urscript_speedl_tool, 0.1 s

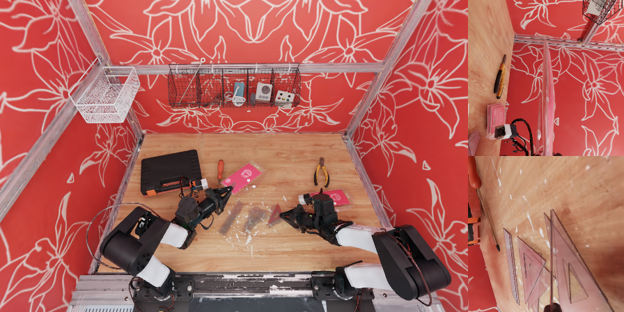R 192 836 380, -72 55 42, 47 83 -28, 1. L -22 719 430, 75 0 66, -6 -100 6, 9. Camera 875, -1 77 64, 100 1 0

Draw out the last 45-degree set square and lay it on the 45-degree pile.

speedl(in_tool([-0.001, 0.001, 0.004, 0.00, 0.00, 0.00]), a=5) # right
rq_move(255) # right
speedl(in_tool([0.000, 0.000, 0.000, 0.00, 0.00, 0.00]), a=5) # left
rq_move(246) # left
